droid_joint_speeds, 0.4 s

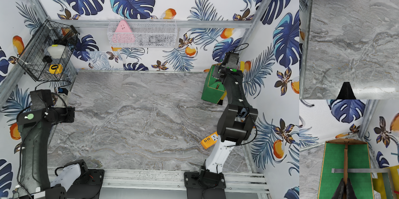R joints -12 112 103 -31 5 5, 542 -432 227, 71 -24 -66, -32 -95 0, 5. L joints 17 57 68 -67 10 14, 237 344 253, 56 0 -83, 0 -100 0, 0. Camera -116 -43 903, 56 3 -83, 3 -100 -1

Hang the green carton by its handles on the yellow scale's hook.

[-0.01, -0.01, 0.00, 0.01, -0.01, 0.00, 1.00, 0.00, 0.00, 0.00, 0.00, 0.00, 0.00, 1.00]
